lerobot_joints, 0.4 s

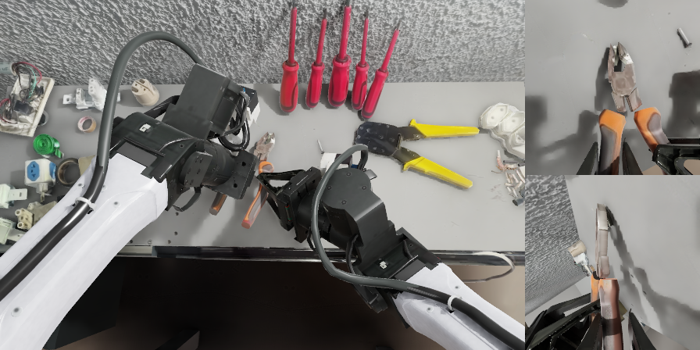R joints 39 121 64 24 -17 101, 387 68 61, 43 74 -51, -57 -22 -80, 23. L joints -22 119 90 -47 10 -4, 406 115 62, 16 -23 -96, -34 -93 17, 20. Camera 271 37 629, 22 6 -97, 7 -100 -5
{"right_j1.pos": 38.8, "right_j2.pos": 120.8, "right_j3.pos": 63.8, "right_j4.pos": 23.9, "right_j5.pos": -17.3, "right_j6.pos": 100.9, "right_grip.pos": 25, "left_j1.pos": -22.5, "left_j2.pos": 119.3, "left_j3.pos": 90.1, "left_j4.pos": -47.3, "left_j5.pos": 9.6, "left_j6.pos": -4.2, "left_grip.pos": 22}

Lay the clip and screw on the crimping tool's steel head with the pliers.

{"right_j1.pos": 39.6, "right_j2.pos": 119.4, "right_j3.pos": 64.2, "right_j4.pos": 23.3, "right_j5.pos": -16.3, "right_j6.pos": 102.5, "right_grip.pos": 0, "left_j1.pos": -24.7, "left_j2.pos": 116.7, "left_j3.pos": 89.0, "left_j4.pos": -47.5, "left_j5.pos": 4.8, "left_j6.pos": -7.0, "left_grip.pos": 0}
